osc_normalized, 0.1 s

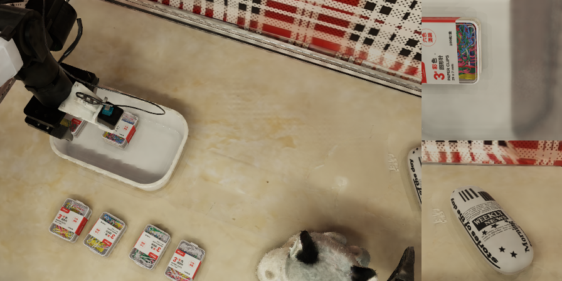R 378 -303 110, 98 -4 -22, -3 -100 5, 90. L 409 339 114, 2 -9 -100, -100 6 -3, 69. Camera 169 -13 787, 38 16 -91, 36 -93 -1

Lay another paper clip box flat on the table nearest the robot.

[0.000, 0.000, 0.000, 0.000, 0.000, 0.000, -1.00, -0.071, -0.011, -0.006, 0.003, -0.007, 0.000, -0.10]
